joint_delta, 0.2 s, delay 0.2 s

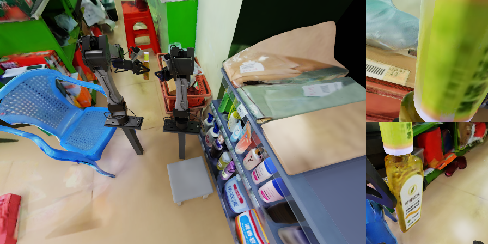R joints 4 92 28 37 -60 -11, 322 5 116, 39 90 -22, 88 -43 -21, 71. L joints 13 96 54 -33 69 57, 332 89 124, 29 -88 -36, -87 -41 29, 47. Camera -498 -226 786, 56 6 -83, 10 -99 0

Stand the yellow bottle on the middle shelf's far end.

R502501504491491494500 L500499501532551511493
